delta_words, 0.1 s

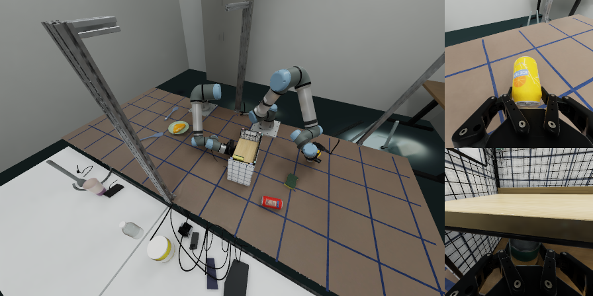R 184 907 734, 93 34 -15, -16 -1 -99, 68. L 702 893 715, 54 72 44, 63 0 -78, 67. Camera 955, 0 74 67, 100 -1 0

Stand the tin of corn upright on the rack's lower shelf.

R right 0 close 40 L right 0 close 40
